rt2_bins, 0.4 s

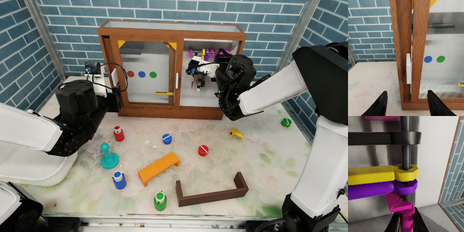R 487 -178 266, 98 -1 21, -21 -1 98, 18. L 365 191 193, 100 -1 -9, -1 -100 0, 58. Camera -118 -12 522, 74 -2 -68, 1 -100 3

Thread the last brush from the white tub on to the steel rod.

0 128 127 128 128 128 128 245 128 128 128 128 128 128 97
